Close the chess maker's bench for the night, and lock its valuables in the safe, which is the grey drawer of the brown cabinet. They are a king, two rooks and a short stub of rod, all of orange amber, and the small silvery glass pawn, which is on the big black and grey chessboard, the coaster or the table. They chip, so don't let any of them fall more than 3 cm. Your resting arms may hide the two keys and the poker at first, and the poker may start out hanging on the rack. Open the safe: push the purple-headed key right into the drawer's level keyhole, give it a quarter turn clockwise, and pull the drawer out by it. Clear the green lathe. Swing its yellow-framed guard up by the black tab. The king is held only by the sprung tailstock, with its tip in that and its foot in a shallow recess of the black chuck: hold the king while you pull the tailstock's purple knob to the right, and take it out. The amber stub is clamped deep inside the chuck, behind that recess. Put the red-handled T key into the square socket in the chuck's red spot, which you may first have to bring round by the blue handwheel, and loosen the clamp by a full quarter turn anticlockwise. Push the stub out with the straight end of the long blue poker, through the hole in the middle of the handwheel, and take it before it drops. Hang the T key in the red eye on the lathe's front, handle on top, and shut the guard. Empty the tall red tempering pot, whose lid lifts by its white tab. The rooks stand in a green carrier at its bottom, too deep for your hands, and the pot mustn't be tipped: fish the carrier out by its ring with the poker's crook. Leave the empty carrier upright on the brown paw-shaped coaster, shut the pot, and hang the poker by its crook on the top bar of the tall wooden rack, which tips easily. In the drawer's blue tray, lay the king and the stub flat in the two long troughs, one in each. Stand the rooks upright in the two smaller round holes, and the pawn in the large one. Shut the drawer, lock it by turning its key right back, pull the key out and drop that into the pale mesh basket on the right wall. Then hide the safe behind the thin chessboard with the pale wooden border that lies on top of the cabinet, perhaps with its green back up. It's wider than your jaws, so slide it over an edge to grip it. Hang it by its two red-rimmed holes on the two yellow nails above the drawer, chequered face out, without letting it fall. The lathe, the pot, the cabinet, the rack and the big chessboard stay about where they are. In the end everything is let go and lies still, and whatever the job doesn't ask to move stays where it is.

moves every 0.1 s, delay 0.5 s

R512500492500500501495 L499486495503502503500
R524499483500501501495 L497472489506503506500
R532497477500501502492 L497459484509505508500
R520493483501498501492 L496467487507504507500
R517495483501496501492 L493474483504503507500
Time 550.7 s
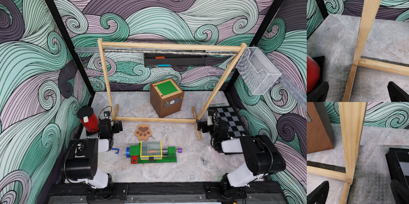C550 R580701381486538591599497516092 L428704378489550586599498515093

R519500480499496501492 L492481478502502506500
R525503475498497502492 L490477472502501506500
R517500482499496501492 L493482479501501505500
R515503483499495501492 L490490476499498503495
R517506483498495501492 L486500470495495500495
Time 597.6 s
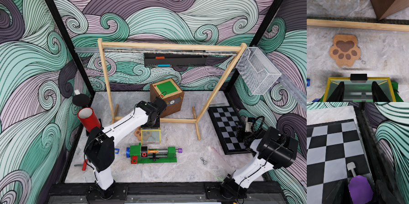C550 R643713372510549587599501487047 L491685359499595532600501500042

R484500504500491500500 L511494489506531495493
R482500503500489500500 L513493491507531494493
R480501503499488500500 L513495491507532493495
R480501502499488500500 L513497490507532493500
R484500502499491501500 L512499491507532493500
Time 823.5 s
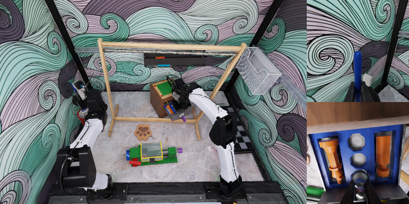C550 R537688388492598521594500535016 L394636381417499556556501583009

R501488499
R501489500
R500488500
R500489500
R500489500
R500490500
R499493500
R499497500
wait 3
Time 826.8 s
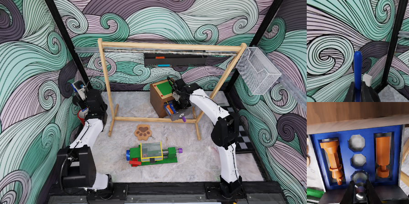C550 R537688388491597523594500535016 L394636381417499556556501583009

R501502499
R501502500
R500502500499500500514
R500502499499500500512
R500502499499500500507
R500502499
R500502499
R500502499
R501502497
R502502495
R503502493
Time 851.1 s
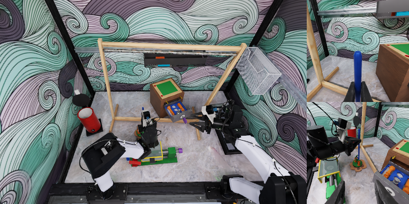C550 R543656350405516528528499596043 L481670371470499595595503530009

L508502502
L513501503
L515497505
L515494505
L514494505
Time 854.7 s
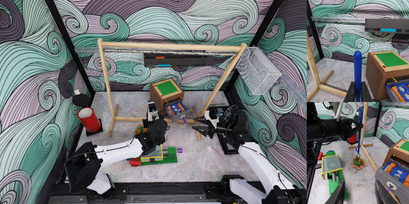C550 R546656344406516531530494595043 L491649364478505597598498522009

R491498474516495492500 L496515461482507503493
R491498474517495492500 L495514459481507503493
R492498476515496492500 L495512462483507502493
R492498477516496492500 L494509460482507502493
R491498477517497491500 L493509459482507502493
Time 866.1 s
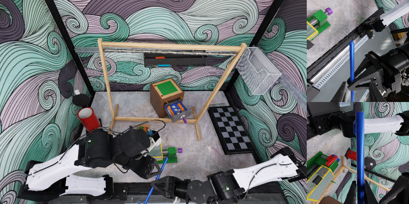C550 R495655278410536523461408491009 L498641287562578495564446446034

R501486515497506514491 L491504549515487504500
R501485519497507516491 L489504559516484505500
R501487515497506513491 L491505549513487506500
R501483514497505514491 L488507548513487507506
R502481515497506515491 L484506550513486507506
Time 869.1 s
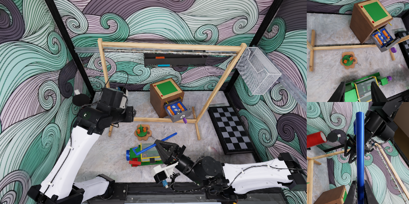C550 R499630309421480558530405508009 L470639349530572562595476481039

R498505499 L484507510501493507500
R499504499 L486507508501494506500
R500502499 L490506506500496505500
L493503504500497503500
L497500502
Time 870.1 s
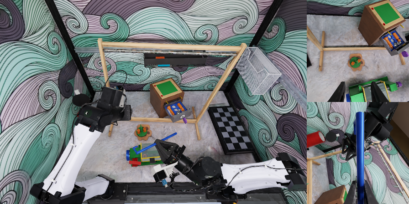C550 R499631310422478559532406507009 L465641353521574564598483487039

L501499499
L501499499
L501499499
L501499499
L501499499
R501494507499502504491 L488498507502496502500
R502489514498505509491 L474498515504492504500
R502484519497507513491 L463497522505489506500
R501486514497505511491 L470498519505492506500
R502481515497506513491 L469499518504492507500
R504474517497507516491 L466500517504491508500
R504472521497509518491 L458501519503489509500
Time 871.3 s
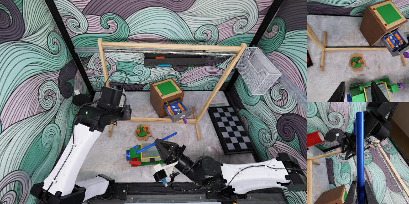C550 R499630312424476561535407507009 L461641354518573565598484491039

R504476516497507515491 L467502515503491508500
R505475516497507515491 L467503515502492509500
R506474518497507516491 L463502514502492509500
R505473522497509517491 L455502516502489509500
R504479517497507514491 L465503513501492508500
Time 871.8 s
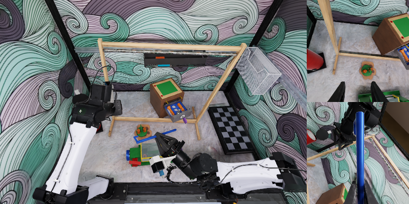C550 R499627318432470567546412507009 L447639360504570571599490505039

R504479516497507514491 L468503515501493507500
R504479517497507515491 L466502518500494506500
R504477521497509517491 L458502522501492506500
R503482516497507513491 L468500519501494505500
R504482516497507513491 L472496521503497504500
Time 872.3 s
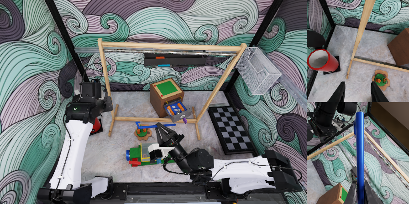C550 R500621324443463573559419505009 L434638364490568573598496517039

R505481517497507514491 L471492525504497503500
R503480521496508516491 L465492530504496502500
R502486516497506512491 L475495524503498502500
R502487516497506512491 L475498522502499502500
R502486518496507512492 L471498521503500501500
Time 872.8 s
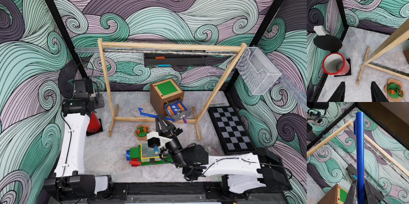C550 R502615331457457579572431501009 L420641371479568570596502528039

R501483521496508514492 L463497525503498501500
R500488517496506510491 L472499521
R500490516496506510492 L473500520502500501500
R500490518496507511492 L470501518503501501500
R499487521496508513492 L461500519504499502500
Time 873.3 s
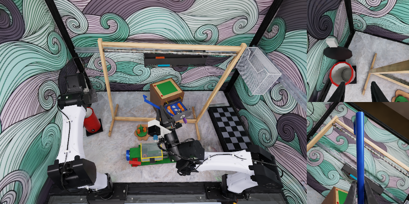C550 R503610337471453583582443497009 L409641378474567570594502533039

R498492517496507509492 L470501516503500502500
R500489521495508511492 L486499512502502501500
R500485526494509514492 L498495509502503501500
R500480532494512518492 L500493506502502502500
R500482534493512518492 L499495505
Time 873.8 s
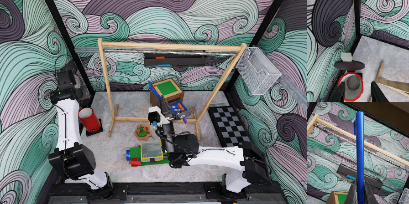C550 R505603344486452587590458491009 L395642384471566569592501538039

R499485536492512518492 L499498504
R499486538491512516492 L499498504
R496494529492508509492 L499498504
R492502528492505502492 L500499503
R488506529492503497492 L500500502
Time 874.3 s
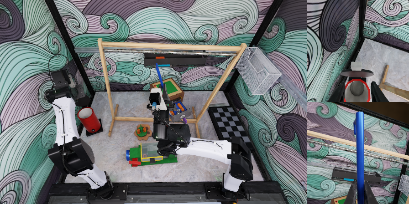C550 R507595353508455589596480481009 L389643387470565570592501539039

R485506524493502495492
R484508525494501493492
R483509525495500491492
R483508525495500491492
R484507520496500491492
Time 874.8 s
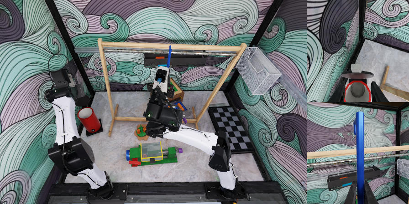C550 R511587364531464588595506469009 L389642388470564570592502538039

R483507517496499491492
R483507515496499491492
R484506516497499492492
R485505517497499492492
R485506517497499492492
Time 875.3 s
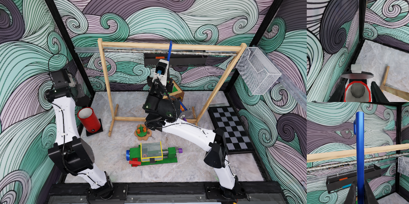C550 R512587372534466588594507466009 L389642388470564571592502538039

R484506517497498491492
R483506513498498491492
R483505510498498491492
R483504508498498492492
R483504507498498492492
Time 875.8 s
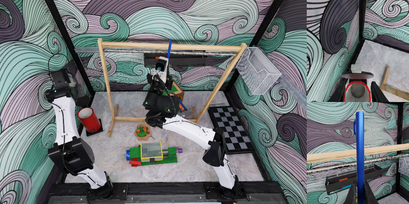C550 R512587375534467588594507466009 L389642388470564571592502538039

R484504507499499492492
R484505506499499491492
R486505506498499492492
R490502504498499493492
R495499501499499496492
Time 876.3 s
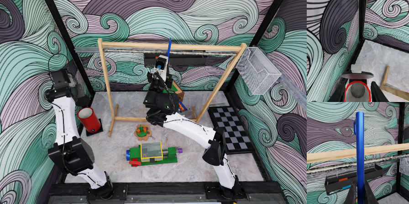C550 R512588377534468589594507466009 L389642388470564571592502538039

R499498499
R501498499
R502498499
R503498499
R502498498
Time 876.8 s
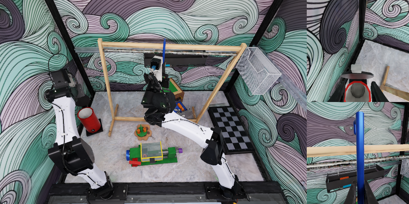C550 R508589379530467590595499468009 L389642388470564571592502538039

R503498498
R503498499
R503498499
R502498499
R502498498
R502498499
R503499499 L496507508501500499500
R503498499 L492514517
R502499499 L488520524
R502499499 L487522527
R502499499 L491512519
R502499499 L495501510503501500500
L497492504504501501500
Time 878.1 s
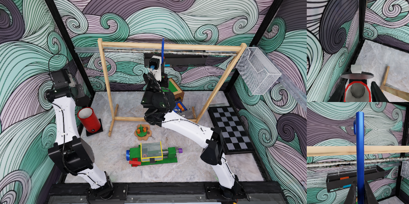C550 R507589379530467590595498468009 L389643389470564570592502538039

L498491502503501501500
L498493500503500501495
L498494500502500500495
L498494499502500500492
L498494499501500500492
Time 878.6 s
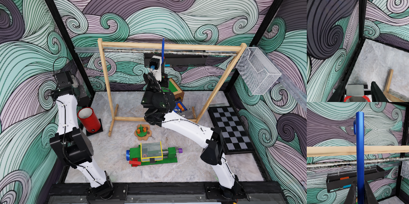C550 R507589379530467590595499468009 L386652396471566569593502538039

L499495499501500501492
L500495499501500501492
L500495499501500501492
L501495500501500501492
L502495500501500501492
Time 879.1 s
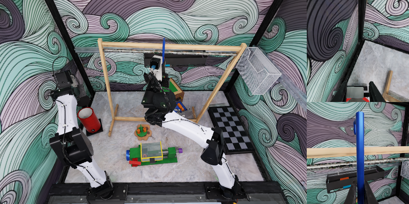C550 R508589379530467589595499468009 L385651396471565570593501537029

L502495500501500500495
L502495500501500500495
L505495493501500500506
L507494485
L512496473
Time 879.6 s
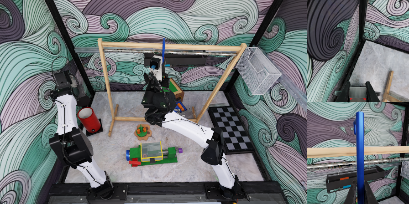C550 R508589379530467589595499468009 L385651396471565570593501538022

L516498462
L519503456
L520507457
L519513460
L518517462
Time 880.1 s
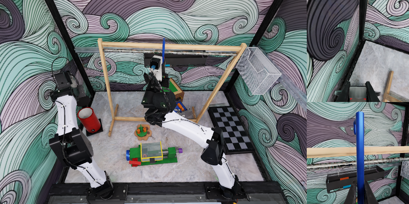C550 R508589379530467589595499468009 L385651395470564571593501538022

L517523465
L517527466
L515531470497502499500
L514535472496502498500
L513537476495502498500
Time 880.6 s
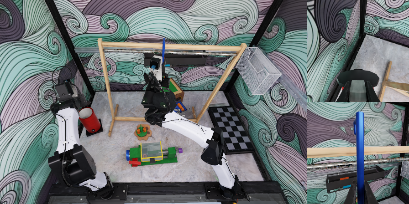C550 R508589379530467589595499468009 L391653380469563571592501539022

L512540477494502497500
L511542479492502496500
L511544481491502496500
L510546482489502495500
L510549482488502494500
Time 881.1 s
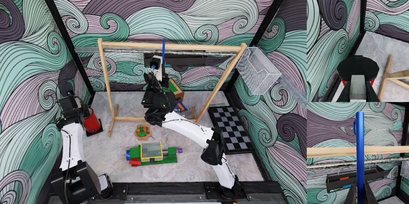C550 R508589379530467589595499468009 L395660370467558575592501539022

L510546483486502494500
L510549484485502493500
L509551484485502493500
L509553484485502493500
L509555484484502493500
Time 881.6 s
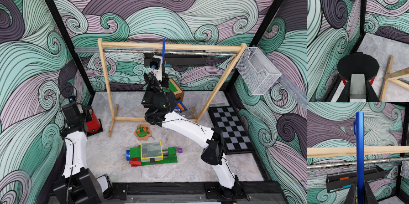C550 R508589379530467589595499468009 L396663368466553578592501539022

L509556485483502493500
L509559485483502492500
L509559485482502492500
L509558485482502492500
L509557486481502492500
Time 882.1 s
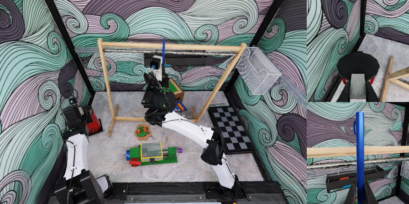C550 R508589379530467589595499468009 L396664367465550579592501539022

L509557486481502492500
L508557486481502492500
L508557486481502492500
L509556486481502492500
L508556486481502492500
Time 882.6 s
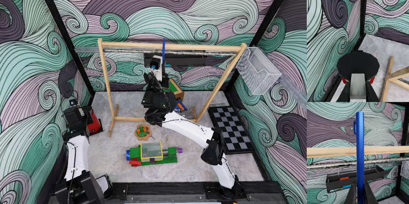C550 R508589379530467589595499468009 L397666367465549580592501539022

L508556486481502492500
L508556486482502492500
L508556486482502492500
L508556486482502492500
L508555486481502492500
L508555486481502492500
L508555487481502492500
L508555487482502492500
L508555487482502492500
L508554487482502492500
L508554487482502492500
L508554487482502492500
L508554487482502492500
L508554487482502492500
L508554487482502492500
L500500500500500500500
hold
L500502500
L500502500
R500501505 L500502500
R501501510 L500502500
R501501515501501500492 L500502500
R501501518 L500502500
R499501519 L500502500
R495505520 L500502500
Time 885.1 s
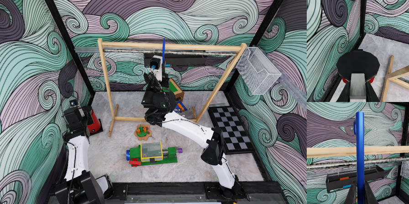C550 R508589379530467590595499468009 L397666366465550580592501539022

R491507520 L500502500
R490507521502498498492
R490505515502497499492
R490504510502497498492
R491502506502497498492
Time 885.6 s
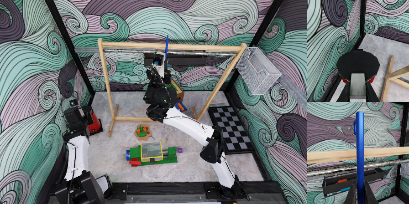C550 R511588384533468589594501465009 L397666366465550580592501539022

R492501504502498499492
R492505503502498499492
R492509503502498499492
R493513503
R494515503
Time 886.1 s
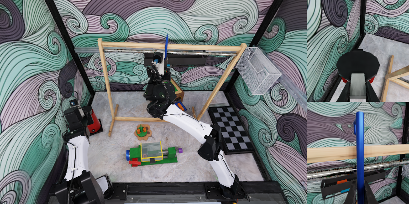C550 R511590389533468589594501465009 L397666366465550580592501539022

R497510501
R500504498503499502492
R502503498503499502492
R502503498
R502501497
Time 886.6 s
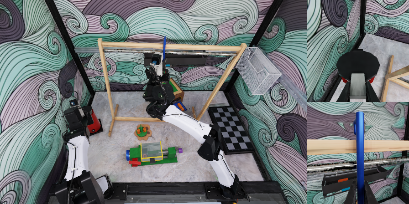C550 R509593390531468590594498466009 L397666366465550580592501539022

R504496496
R505494496
R505495497
R504495497
R504495497
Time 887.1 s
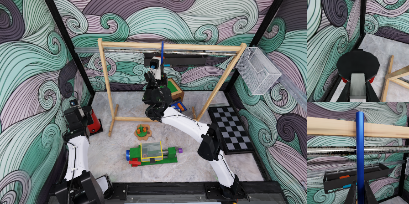C550 R508598390531467589594498467009 L397666366465550580592501539022

R504495497
R504495498
R503495498
R503495498
R503496498
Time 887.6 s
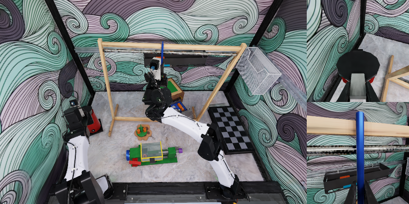C550 R508598390530467589595499468009 L397666366465550580592501539022

R503496498
R502497499
hold
hold
hold
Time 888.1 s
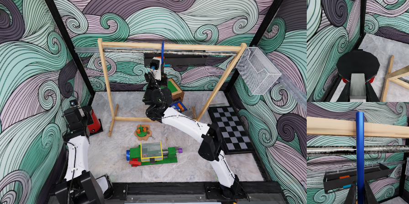C550 R508597390530467589595499468009 L397666366465550579592501539022

R499501500500500500534 L501506498502500501500
R499501500500500500534 L502511496504500502500
R499501501500500500524 L502516494505500502500
L503519494506500502500
L503521494505500502500
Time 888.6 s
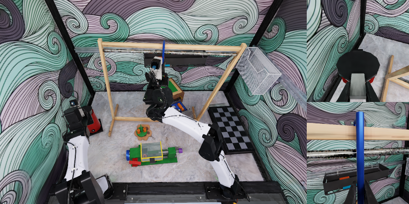C550 R509596389531467589595500468009 L397666366465550579592501539022

L503523493505500502500
L503526494504500501500
L503528494503500501500
L503530494502500501500
L503531494502500500500
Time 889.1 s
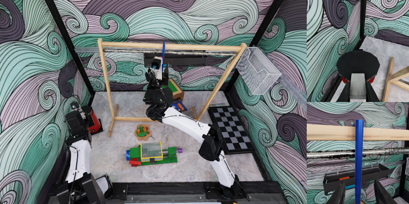C550 R509596389531466589595500468041 L397668366464543583592501540022

R497504495 L502527494
R495507489 L502523495497500498500
R493510484 L502521495495500498500
R491512481 L502520495495500497500
R490512475 L502520495495500497500
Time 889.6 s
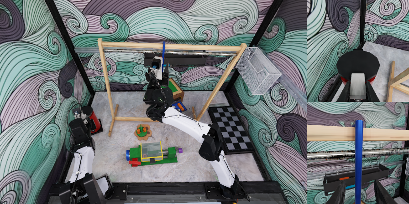C550 R509596389531466589595501468041 L397672365462531587592502540022

R493511475 L502520495495500497500
R497510479 L502520495495500497500
R500508482 L502519495495500497500
R500508485 L502519495494500497500
R499508486 L502519495494500497500
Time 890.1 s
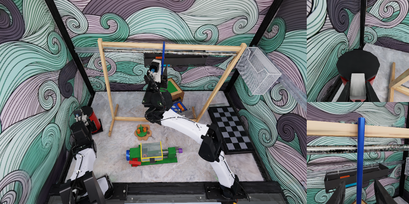C550 R507598386530465589595500468041 L398673365461527588592501540022

R498508486 L502519495494500497500
R497510488497501499500 L502519495495500497500
R496511489497501499500 L502519495495500497500
R496511489497501499500 L502519495495500497500
R496511491497501498500 L502519495495500497500
